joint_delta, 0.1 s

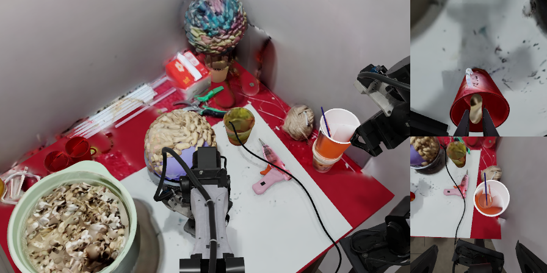R joints 23 55 83 -89 3 5, 162 -171 301, 47 15 -87, 30 -95 0, 91. L joints -20 67 40 -60 2 -59, 163 168 74, 4 -4 -100, 64 -77 6, 13. Camera -227 327 1138, 49 -19 -85, -36 -93 0

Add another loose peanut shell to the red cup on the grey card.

R500500500500500500501 L495531503515490496497
